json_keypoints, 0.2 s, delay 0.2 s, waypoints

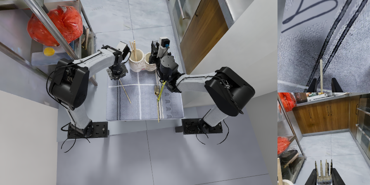R 402 -61 180, 97 21 -8, 19 -97 -17, 24. L 296 140 28, 0 0 -100, 41 -91 0, 23. Camera -43 43 804, 30 -2 -96, -4 -100 1
{"right": {"points": [285.1, -86.0, 189.6, 397.7, -39.5, 183.3, 406.2, -82.1, 176.0]}, "left": {"points": [295.9, 140.6, 147.9, 305.1, 120.5, 28.0, 287.4, 160.2, 27.9]}}

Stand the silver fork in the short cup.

{"right": {"points": [281.5, -80.7, 160.8, 396.6, -46.1, 152.9, 400.4, -65.5, 149.5]}, "left": {"points": [292.9, 142.6, 133.8, 300.3, 122.7, 13.7, 282.0, 162.9, 14.0]}}
